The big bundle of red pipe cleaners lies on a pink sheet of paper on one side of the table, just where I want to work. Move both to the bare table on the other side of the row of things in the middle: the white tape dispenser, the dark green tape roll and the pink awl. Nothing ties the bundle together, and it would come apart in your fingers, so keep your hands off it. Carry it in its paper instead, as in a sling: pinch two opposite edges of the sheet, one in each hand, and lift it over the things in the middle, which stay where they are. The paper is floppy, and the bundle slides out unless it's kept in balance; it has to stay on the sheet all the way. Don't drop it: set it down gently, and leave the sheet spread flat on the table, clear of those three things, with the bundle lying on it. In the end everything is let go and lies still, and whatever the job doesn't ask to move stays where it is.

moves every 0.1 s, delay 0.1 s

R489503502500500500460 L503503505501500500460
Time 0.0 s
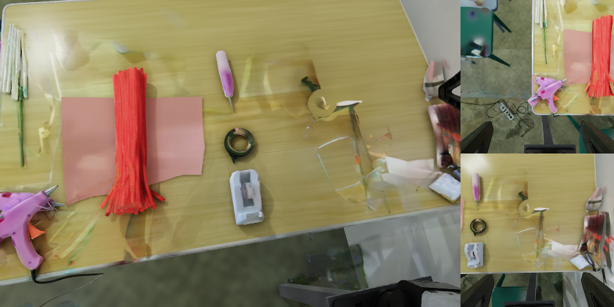C569 R584584306492589546599501515092 L409586274492590542599501517092

R477507505500501500460 L505506510503500500460
R466510507500502500460 L508509515504501501460
R465511509501505500477 L510510515505501501477
R469511509501508500488 L510508513505500501489
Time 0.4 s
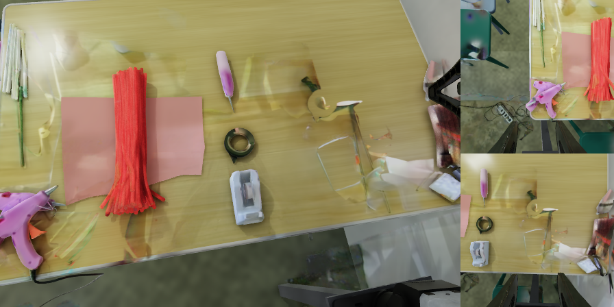C569 R573588307490589544598501521032 L411591279493589545599500515031

R470513510501509500500 L510508513505499501500
R469515511501509500500 L509508514506499501500
R467516511501509500500 L510510514506499501500
R476512509501508500500 L507506509504499501500
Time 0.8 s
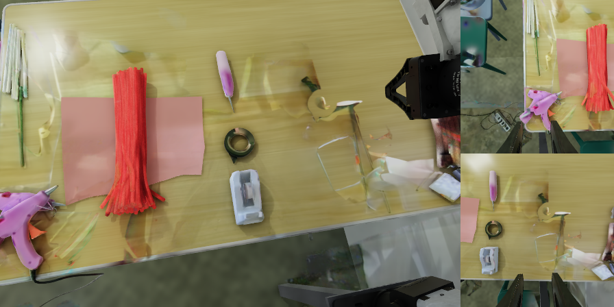C569 R561593309491589544598501519031 L414596284493587549599500515030

R477513510501508500500 L507506509504499501500
R473514511502508500500 L507508513506500501500
R467518511502507500500 L509512515506500501500
R475515509501507499500 L508508510504500501500
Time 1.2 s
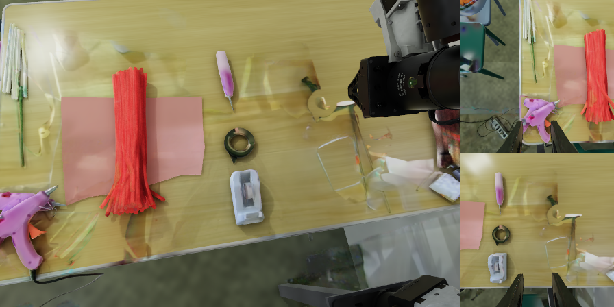C569 R550598312492589545599500516031 L416601289493585552599499514030

R477515509501507499500 L507508510504499501500
R473515511502507500500 L507510513505499502500
R467519512503506500500 L508515515505500501500
R475516509502506500500 L506512510504500501500
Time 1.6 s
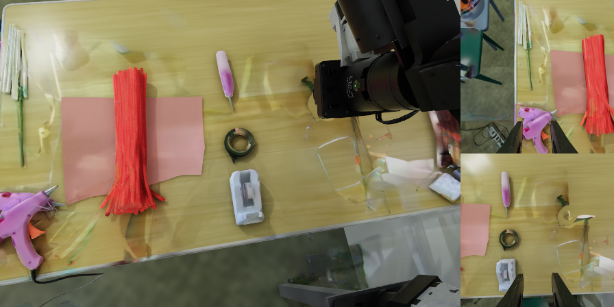C569 R540604314494589545599500514031 L419605294493582556599499513030

R477517509502506500500 L506513511503500501500
R474517510502506500500 L507516514504500501500
R468522511502506500500 L509520516504500501500
R474518509502505500500 L507519511
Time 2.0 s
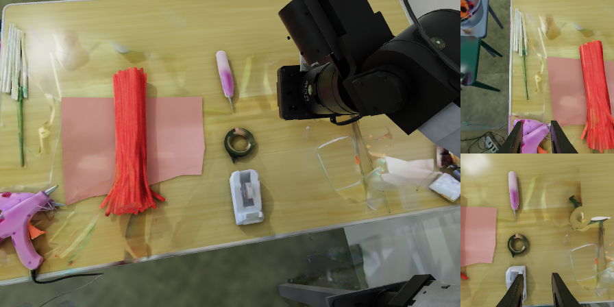C569 R531611315496590544599499512031 L421610299493579561599499512030

R475515510503506501500 L506520511501499501500
R473514512504506501500 L506520515504499501500
R467519513504505501500 L508525516504500501500
R472513512504505501500 L506522510
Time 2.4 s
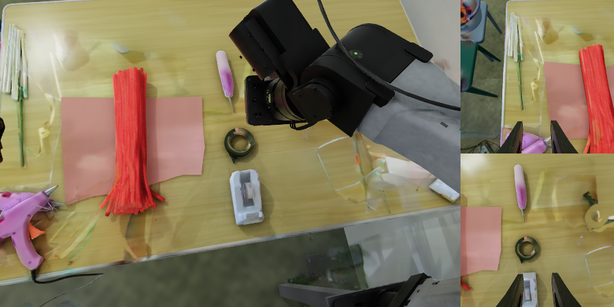C569 R522621317498590543599497510031 L423617303493576565599499512030

R472510513505505502500 L506523510501500501500
R469508516506505503500 L506522514504500501500
R465514516506505503500 L508528515504500501500
R472512513504505502500 L506525509
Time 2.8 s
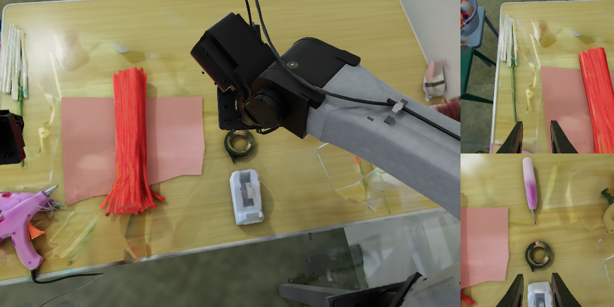C569 R514628319499590543600497508031 L426624308493573568599499511030

R473514512504505502500 L505526508500500501500
R472513515506505503500 L505525511502500501500
R471515514506504503500 L506528511502500501500
R474515512505504502500 L506528508501500501500
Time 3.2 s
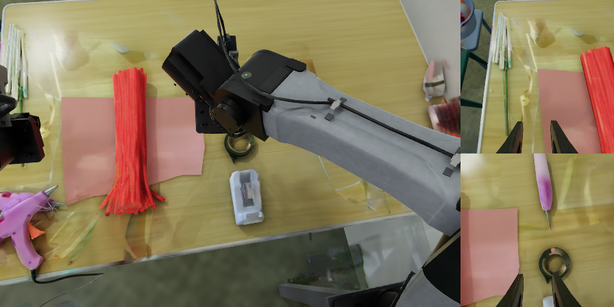C569 R507637320501590543600496506031 L427633312494571570599499510030

R481505511504503502500 L503517504
R484501511505503503500 L502514503
R485500511506503504500 L502512505
R484503510505502503500 L503514505
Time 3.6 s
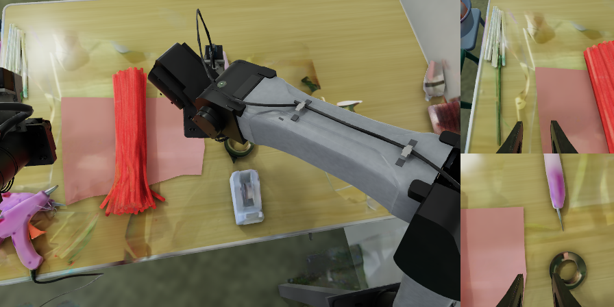C569 R503641321501590544600497505031 L428638313493570571599499510030

R487505508504502502500 L503514503
R487504508504502501500 L503511503
R487501509504502502500 L502509503
R487500509505502502500 L502509503
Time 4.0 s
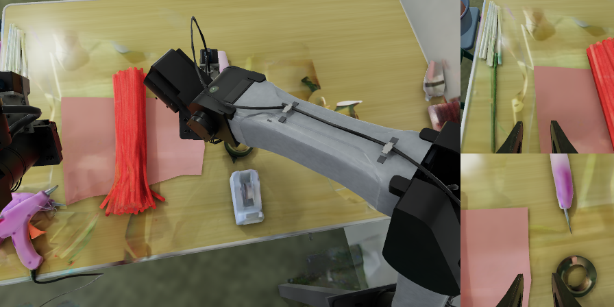C569 R502646321502590543600496505031 L428642314493571570599499510030

R487499509505502503500 L502510503
R488499509505502503500 L502509502
R490497508504502502500 L502506501
R491496507504502502500 L502503501
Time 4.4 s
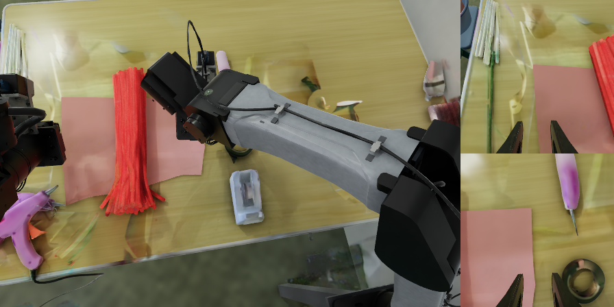C569 R500647322501590544600497504031 L429644314493571570599499511030

R491495507504502502500 L502501502
R491494507504502502500 L501501502
R491493507504501502500 L501501502
R491493507504501502500 L501501501
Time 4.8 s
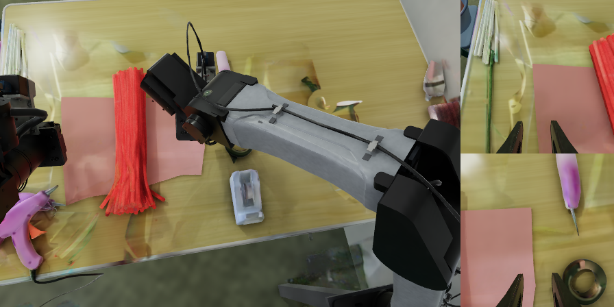C569 R500647322501590544600497504031 L429645315493571570599499511030

R494494505503501501500
R496497504
R498499502
hold
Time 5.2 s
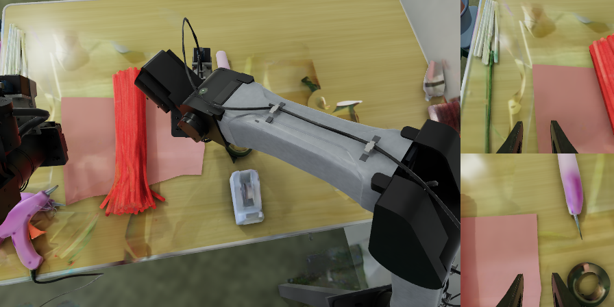C569 R498646324501588547600498503031 L429645315493571570599500511030

hold
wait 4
R499510501 L501511502
R499518502 L501519503
R500523502 L501526500
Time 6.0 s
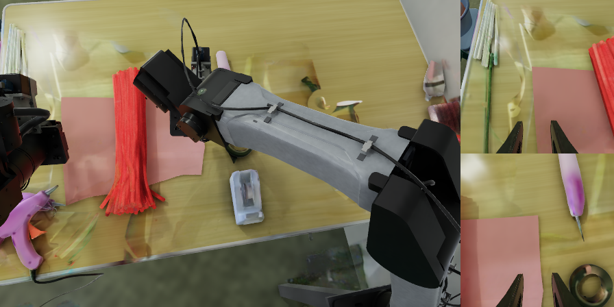C569 R497647325499588548600500503031 L429647316493569572599499511030

R504525499 L501524498
R506521497498500498500 L501514500
R508521495498500497500 L500511500
R510521494497500497500 L500509500
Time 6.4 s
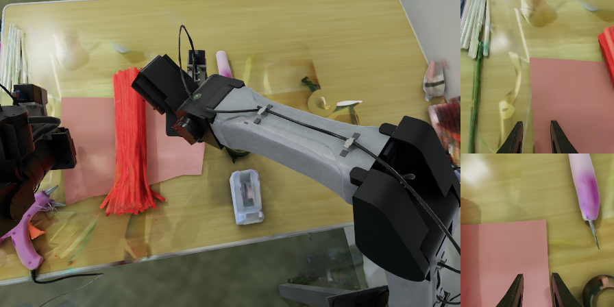C569 R495651326498587549600501503031 L430653316493570571599499510030

R510522494497500496500 L499510499
R510522494497500496500 L499510498
R510522494497500497500 L499509499
R510521494497500497500 L499509499
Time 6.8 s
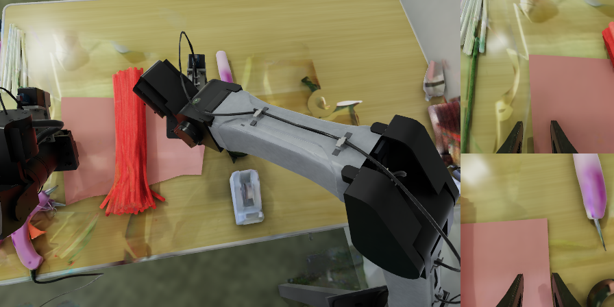C569 R495654326498587549600501503031 L430656316493570571599499511030

R510519494497500497500 L499508499
R510516494497500497500 L499505498
R510514494497500497500 L500502499
R510512494497500497500
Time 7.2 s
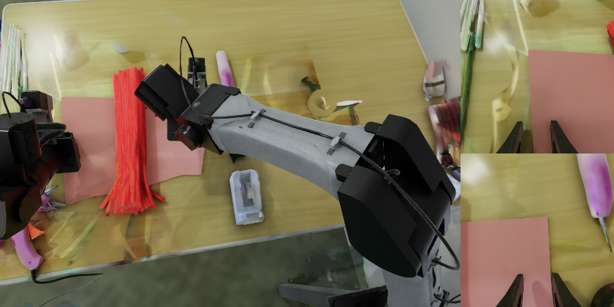C569 R495655326498587549600501503031 L430658316493571570599500511030

R510512494497500497500
R510512494497500497500
R508509496498500497500
R505505498
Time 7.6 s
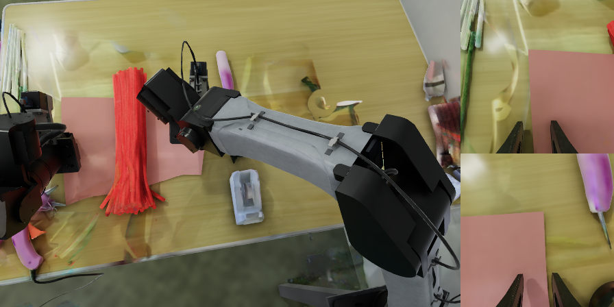C569 R497658325500588548600499503031 L430658316493571570599500511030

R503503499
R502502499
hold
hold
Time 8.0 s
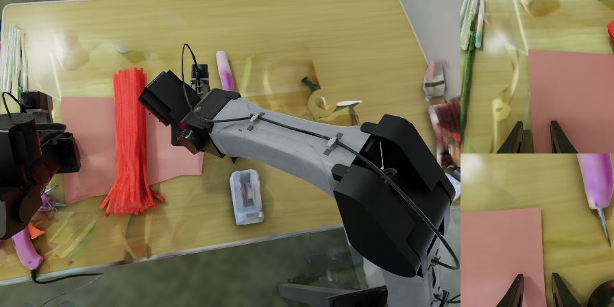C569 R497658325500588547600498503031 L430658316493571570599500511030

hold
R500503500 L500503500
R500506500 L500506500
R500507500 L499507499
R500506500 L500507498
R501505500 L500506497
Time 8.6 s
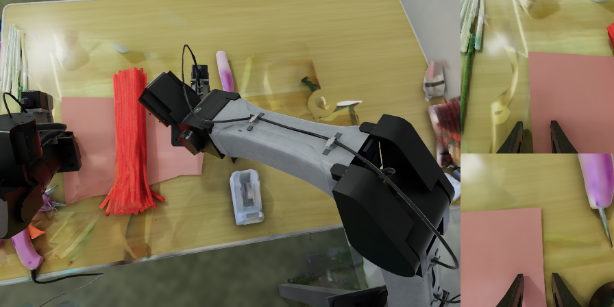C569 R497659325500588547600498503031 L430658317493569572599499511030

R501505500 L500506497
R501505500 L500506496
R501505499 L500506496
R501505499 L500505496
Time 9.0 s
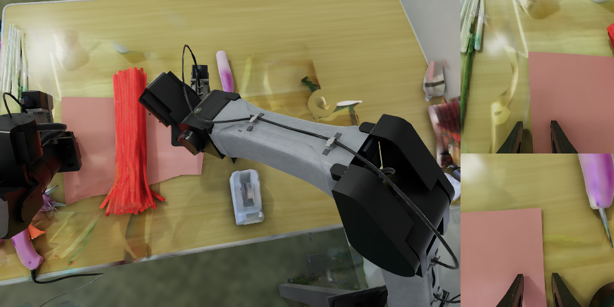C569 R497659325500588548600499503031 L430658317493569572599499511030

R501505499 L500505497
R501504499 L500505497
R501504499 L500505497
R501504499 L500505497
R501504499 L500505497
R502501499 L500501497
R502498499 L500498497
R502498499499500500469 L500498497498500500469
R502498499499500500469 L500497498499500500469
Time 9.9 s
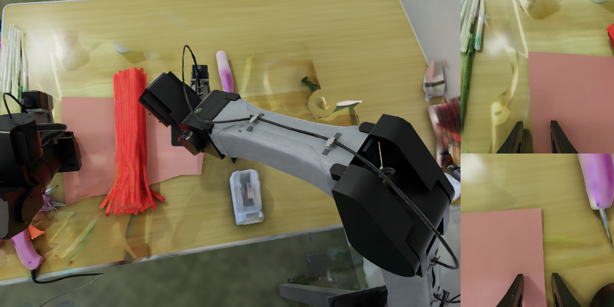C569 R497659325501587549600498503010 L430658317492569572599500511010

R501499498499500500490 L498497498499500500490
R500499498498499501493 L500497499499502500491
R500499498498499501493 L500497499499502501491
R500499498498499501493 L500497499
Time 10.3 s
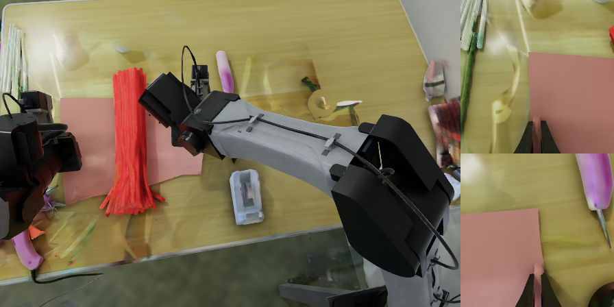C569 R497659325501587548600497503008 L429658317491570571599499513009

R499499498 L500497499
R500499498 L500497499
R500498499 L500497499
R500498499 L500497499
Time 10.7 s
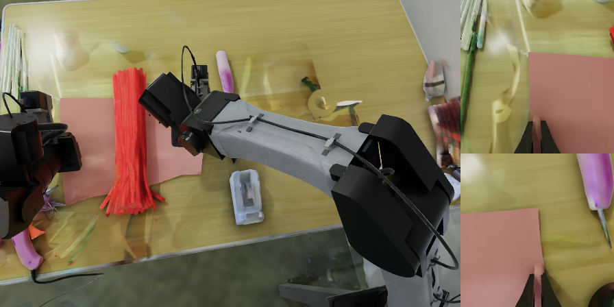C569 R497659325501588548600498503008 L429658316491570571599499513009

R500498499 L500497500
R500498499 L500497500
R500498499 L500497500
R500498499 L500497500
R500498499 L501497500
R500498499 L501497500
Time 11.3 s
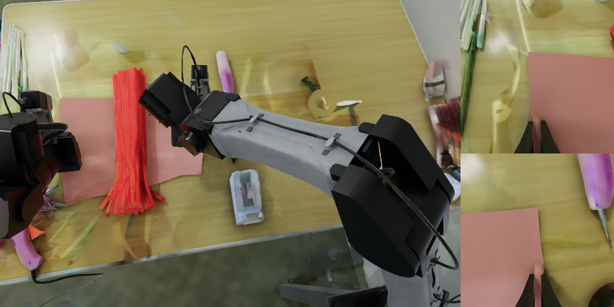C569 R497659325500588548600498503008 L429658316491570571599499513009

R500489499 L501488500
R500480499 L500479500
R498466501 L504466502501499501491
R496452504503501501493 L507453507504496501491
R497441510506502502493 L513443513507496501491
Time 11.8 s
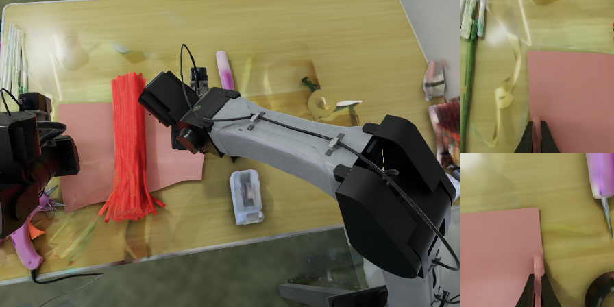C569 R499658320503592539600495506008 L431657311492578563599500513009

R495431515510503504493 L517435521511497501491
R496426517512503506493 L523432524513498500491
R499424518513503507493 L530433524514499499492
R503426517513503508493 L532435524514499497492
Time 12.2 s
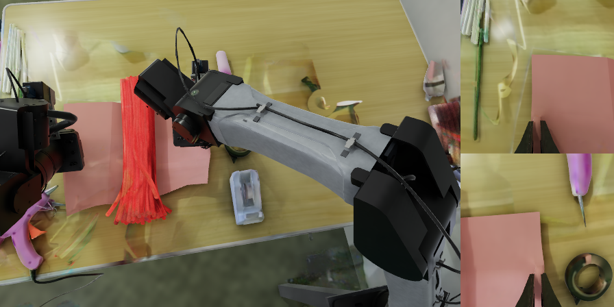C569 R500648320505592538600492505008 L437646312488578561599504514008

R508431516512503507493 L530438523513499497492
R506444516511502506493 L519449520513498497492
R501454517511502506493 L510459518513498497492
R498462515510501505493 L504466515511498497492
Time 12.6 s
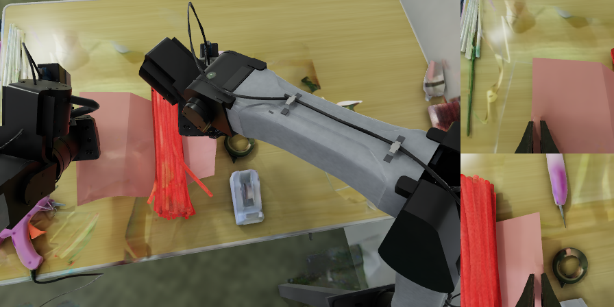C569 R503640320504592539600494504008 L443639314488577563599504514008

R497463514510501505493 L505468514510499497492
R497463514510501505493 L505468515510499497492
R497463514510502505493 L505468515510499497492
R498467512509502504493 L505472512509499498492
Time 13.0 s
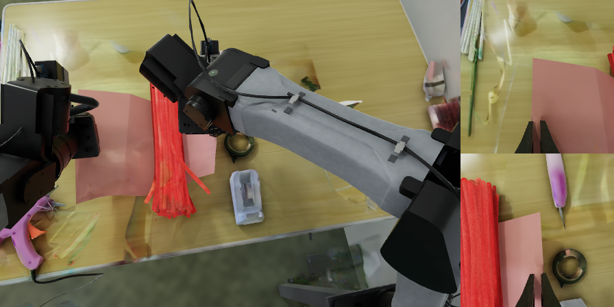C569 R502637322502591542600497504008 L443635315489575566599502515008

R500477509507501502493 L503482508506499498492
R502490505504501500493 L500492504503499499492
R503499503 L498498502
R502501502 L498499501
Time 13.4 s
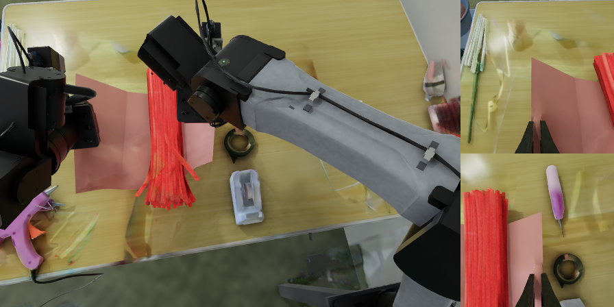C569 R501631323499589547600499504008 L445631317490571569599500515008

R501502502
R501502501
hold
R500502501
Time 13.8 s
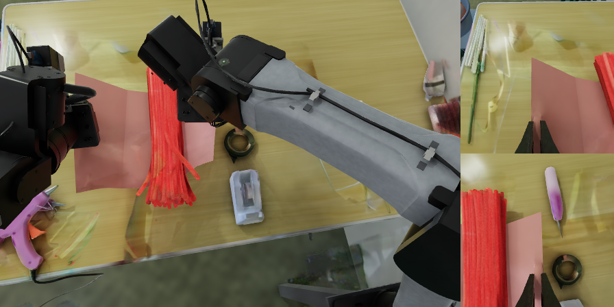C569 R502631324500588547600498503008 L444631317490571569599500515008

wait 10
R507495500 L508494500
R514488500 L516487501
R529479499500501500493 L530479502
R541470497 L541476501500501500492
R548469496500501501493 L545483501
